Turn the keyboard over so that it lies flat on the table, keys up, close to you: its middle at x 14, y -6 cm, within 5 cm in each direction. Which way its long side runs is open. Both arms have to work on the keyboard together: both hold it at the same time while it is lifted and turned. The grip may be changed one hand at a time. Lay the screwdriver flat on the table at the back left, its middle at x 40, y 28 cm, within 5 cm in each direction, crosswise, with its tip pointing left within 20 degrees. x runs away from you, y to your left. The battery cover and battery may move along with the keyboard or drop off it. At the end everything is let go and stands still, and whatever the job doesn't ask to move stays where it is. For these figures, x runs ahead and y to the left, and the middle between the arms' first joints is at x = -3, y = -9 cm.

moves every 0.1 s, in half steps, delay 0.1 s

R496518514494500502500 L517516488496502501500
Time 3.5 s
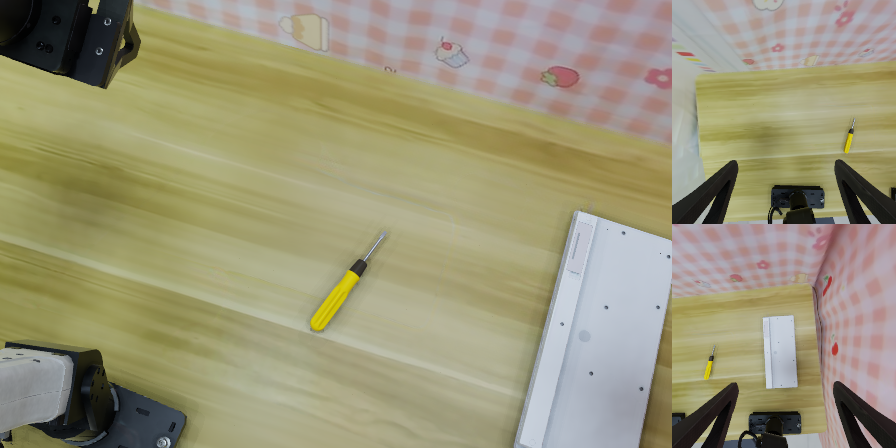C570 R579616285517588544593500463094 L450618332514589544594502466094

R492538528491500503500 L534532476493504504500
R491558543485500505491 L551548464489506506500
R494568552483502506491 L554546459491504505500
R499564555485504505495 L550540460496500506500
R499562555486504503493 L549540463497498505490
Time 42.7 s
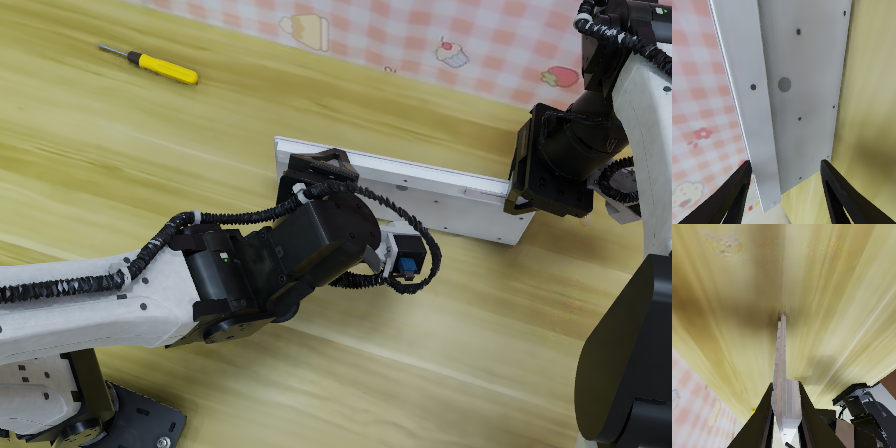C570 R548670316475596492479487403020 L499670322528562573482578440067

R497500492 L484498516450490502500
R497500492 L483502518448490503500
R497500492 L483506518449490504500
R497500492498494501490 L484510520448490507500
R497500492498494501490 L483516518448490509500
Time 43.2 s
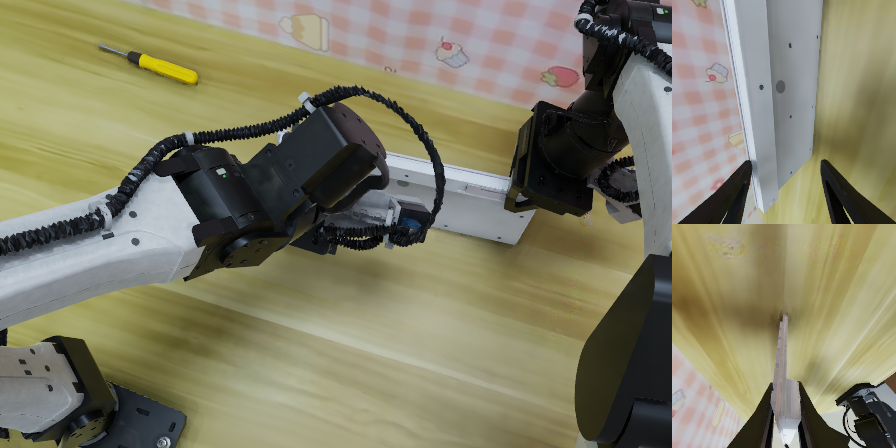C570 R548670317475597493478487403020 L499667322529583547480554418067

R497500492498494501490 L484520520448490509500
R497500491498494501490 L484526520448492509500
R497500491498494501490 L484530522449492511500
R497500491496494501490 L483534525449494511500
R497500491496494501490 L483536525449494513492
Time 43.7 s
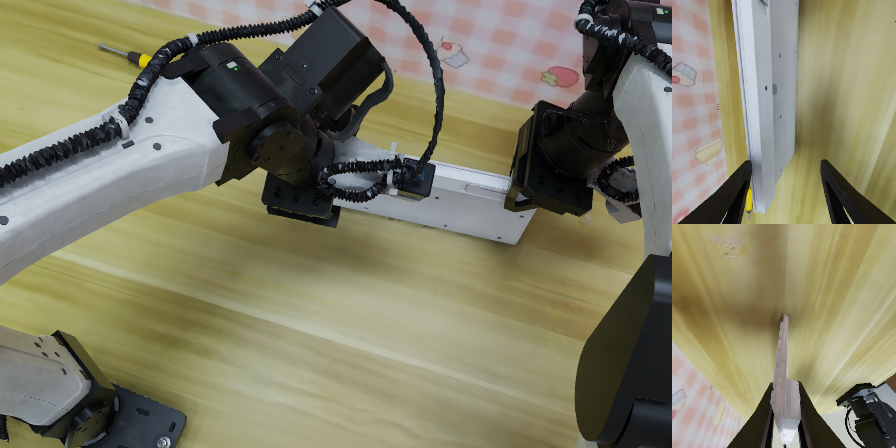C570 R548670317475597493477487403020 L500664321528595516479522405067

R497500491496494501490 L484540527449494513492
R497500492498494501490 L482546523452494514488
R497500492498494501490 L481552519454496515492
R497500492496494501490 L480558515467496515490
R497500492498494501490 L480560511479496518494
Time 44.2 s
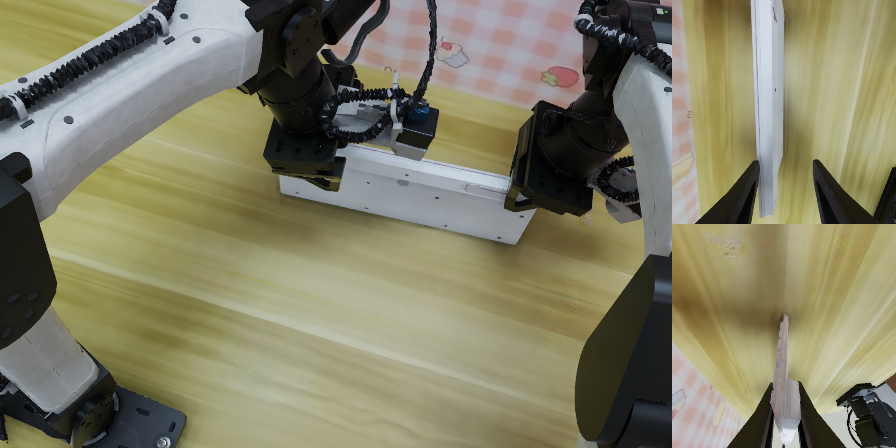C570 R548670317475597493477487403020 L500662323529595490480496402049

R497500492498494501490 L479562511487496517500
R497500492498494501490 L479562511491496518500
R497500492498494501490 L479562511491496518500
R497500492 L479562511492496520500
R497500492 L479562511492496520489
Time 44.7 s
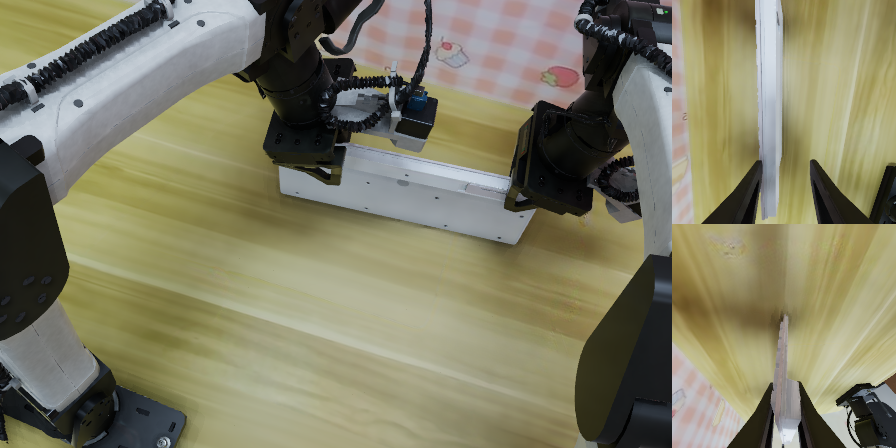C570 R548670317475597493478487403020 L500662324530595489480495402046

R497500492 L479562511492496520489
R497500492 L477562508490496520494
R498500494 L476562504490498520500
R498500494 L476562504490498520500
R498500494 L476562504490498520500
R498500494 L476562504490498520463
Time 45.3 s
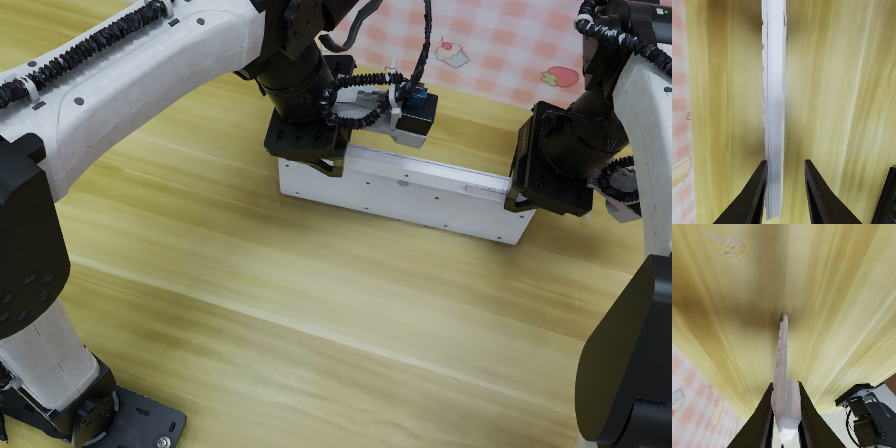C570 R548670317475597493478487403020 L501662325531595490480496402036

R498500494 L475562502488498521463
L475560494486498522485
L472560484482498523500
L472560484482498523500
L472560484482498523500
L472560484482498523500
L472560484482498523500
L472560484482498523500
L472560484482498523500
L472560484482498523500
L472560484482498523500
L472560484482498523500
L472560484482498523500
L472560484482498523500
L472560484482498523500
L472560484482498523500
L472560484482498523500
L472560484482498523500
L500500500500500500500
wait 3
L500496500497500503514
L498490501496500506509
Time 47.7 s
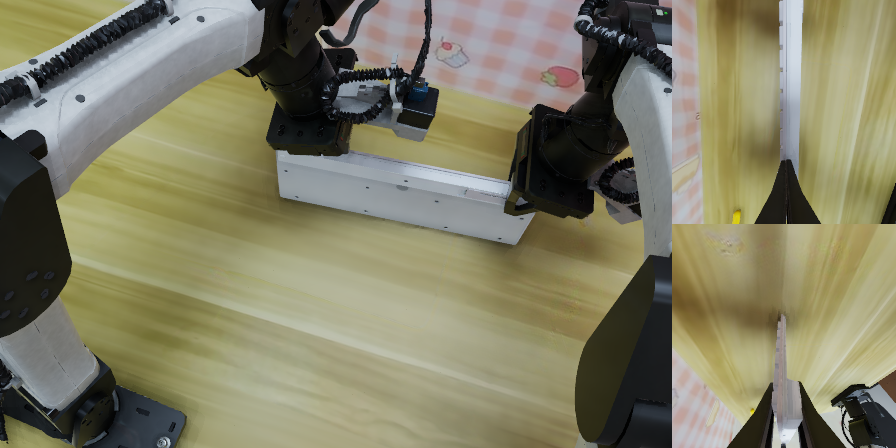C570 R548670316475596492481487403020 L501662327532595492480499402002

L494488502493498511524
L492488515494496515516
L485490524495494516529
L479494524496494518520
L475502521499494515525
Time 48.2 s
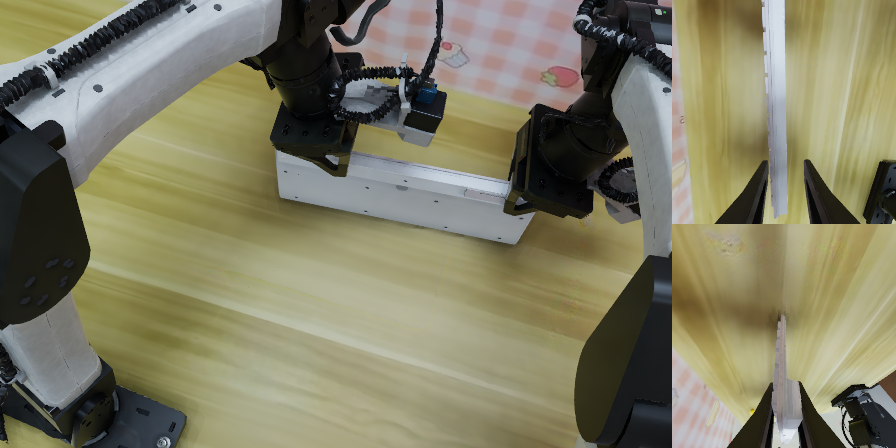C570 R548670316475596492481487403020 L501661324527595483479489403044

L474506523502494512515
L477516525506494511508
L479526526507496508500
L479536524507496508500
L482540527509496508500
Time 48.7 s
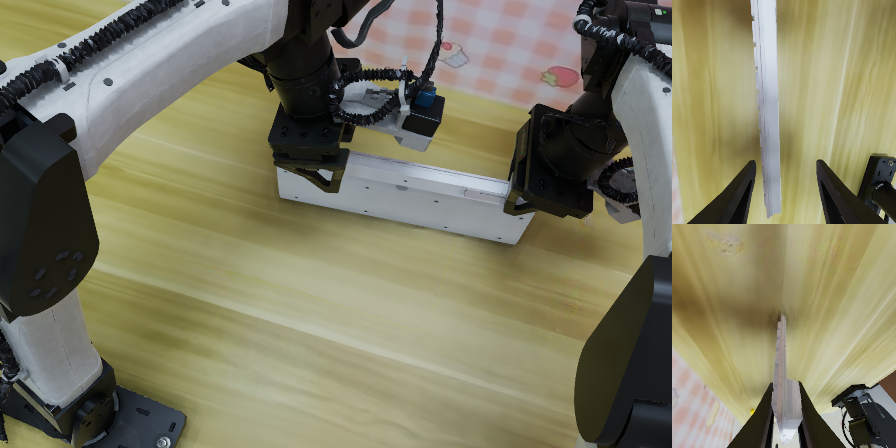C570 R548670316475596492481487403020 L500663322523595479479484404059

L488530534512494504500
L488526534512494504500
L490526533512494504500
L489526531514494504500
L489524531514494504492
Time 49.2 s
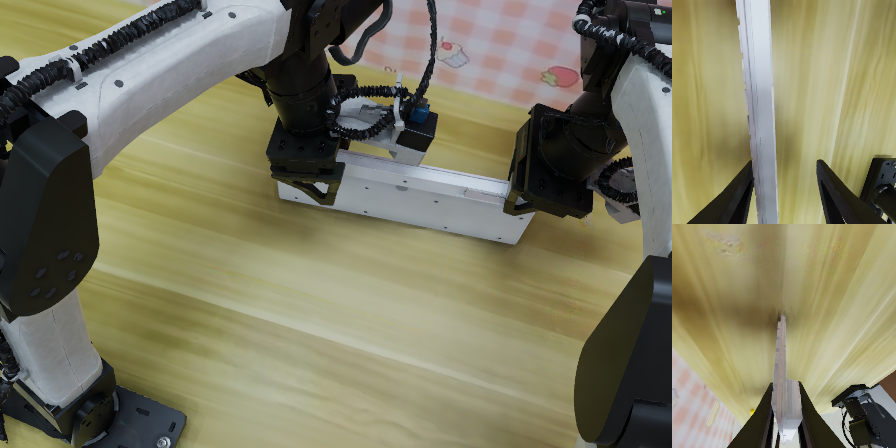C570 R548670316475597492481487403020 L499667321523595479479484404059

L489522531514494504492
L489514531512494504489
L486510528510494505493
L485506526510494505486
L484506522508494506489
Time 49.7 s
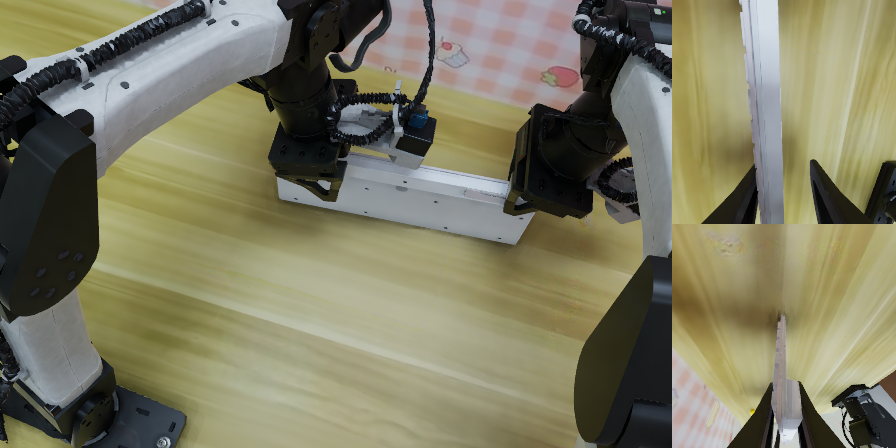C570 R548670316475597492481487403020 L500670323524595482479487403042

L483504518506494506494
R503500503 L483502518506494506500
R503500503 L487502517506494504500
R503500503 L487502517506496504500
R503500503 L489500516506496504464
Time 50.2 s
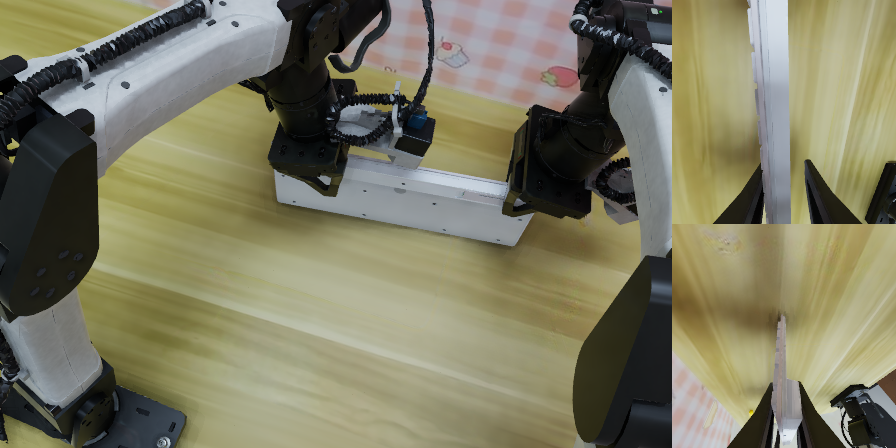C570 R547670316475596491481486403020 L499670323523596482480487403036

R503500503 L494500513505496503464
R506500506 L497498503503500501480
R506500506 L497498503503500501480
R504500505 L499498503503500501480
R502500506 L499498503
R502500506
R502500506
R502500506
R502500506
R502500506
R502500506
R501500504
hold
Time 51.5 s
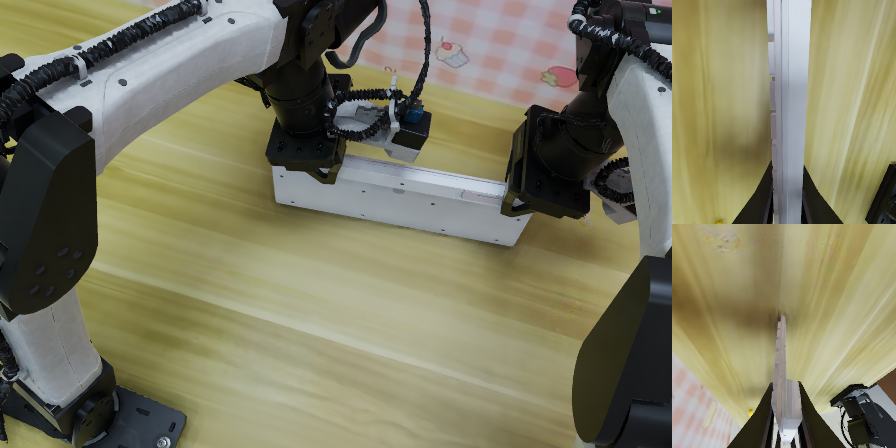C570 R547670316475596491482486403020 L498671325522596485482489402020

hold
R494482502504496499490 L489480491503496501490
R485464501506492498490 L480462484506492500490
R467462503508480497490 L458462463508480499490
R452462501509470497490 L442464448509470497490
R465468495507480496490 L456476456507478496490
R466474499506478494490 L461484458508478493490
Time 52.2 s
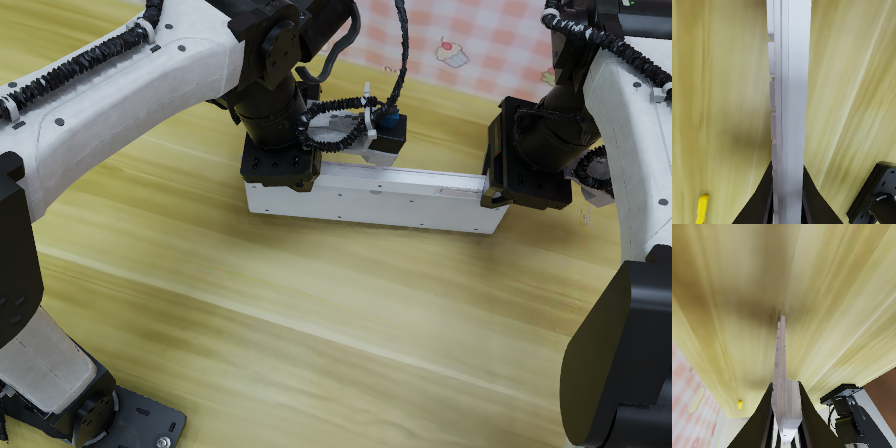C570 R538668317473596491498490400020 L488666318520598493498493400020

R468476504509476491490 L464488461509474491490
R478476503508480491490 L473490469508480491490
R468478506508478493490 L469490464508478493490
R465482508508474493490 L466494461509474495490
R451494506511466494490 L455504448511466494490
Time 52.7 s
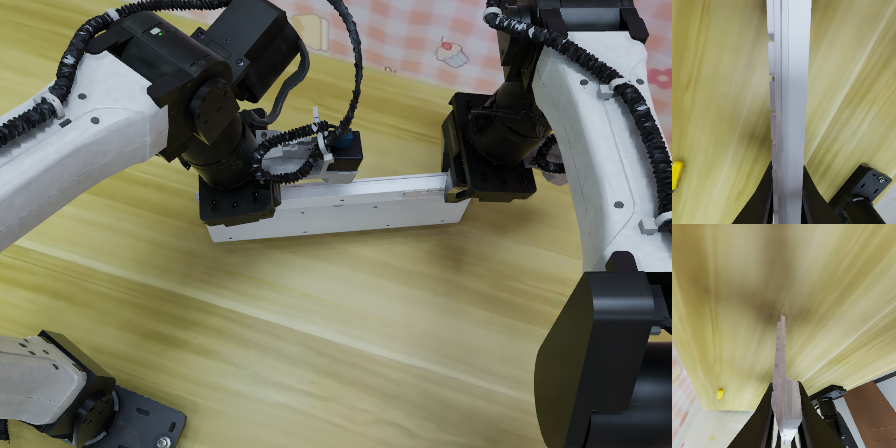C570 R529666319475596492515496401020 L480665311522598502515499401020

R443502506513464496490 L451508442512462498490
R470514504512476498490 L474516460512474498490
R495520504512488498490 L495522479513486500490
R513524500512498498490 L508524493511498501490
R520514502514502497490 L515518501512502498490
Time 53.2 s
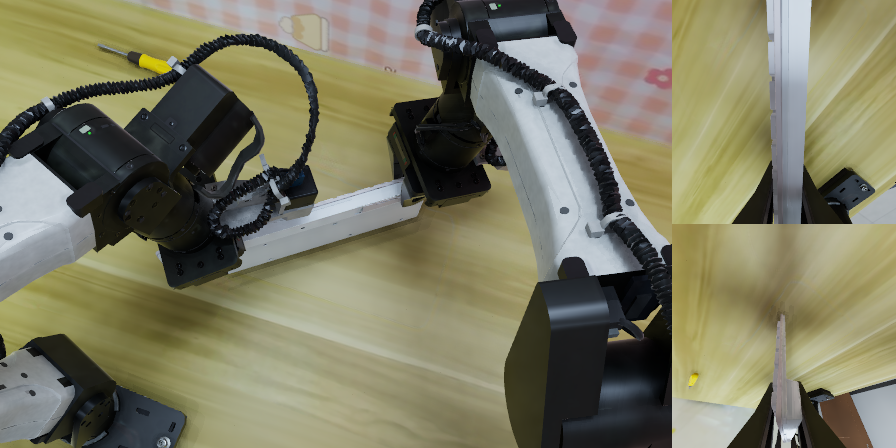C570 R519670318473596491533501406020 L473669301519598510533504406020

R500500500500500500490 L500500500500500500490
R500500500500500500490 L500500500500500500490
hold
L504498501
R501496496507500496490 L501498491508502497490
R501494489516500490490 L498496482515502495490
R506494479525500494490 L501496472525502498490
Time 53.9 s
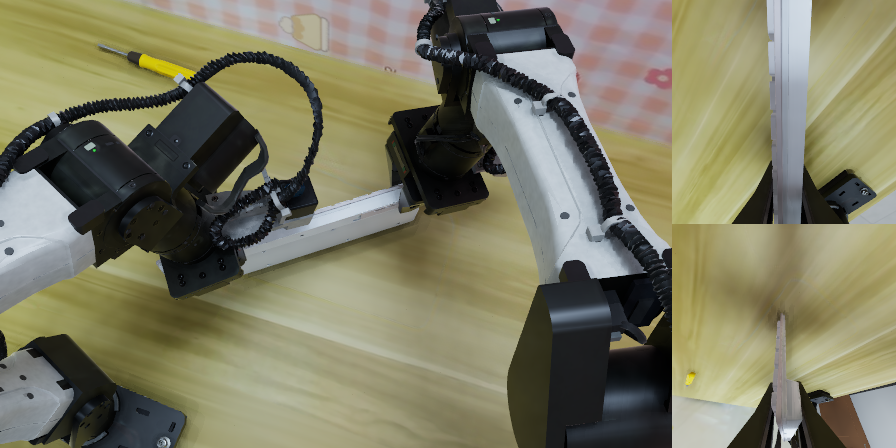C570 R518670317473596494534504406020 L472669300518597514535507406020

R513494470532502500490 L511494469532504502490
R524494471537504502490 L520494472538504506490
R527494478544504504490 L520496477541504509490
R527498485546504506490 L519498481544504511490
R522498490549504507490 L516500484546502512490
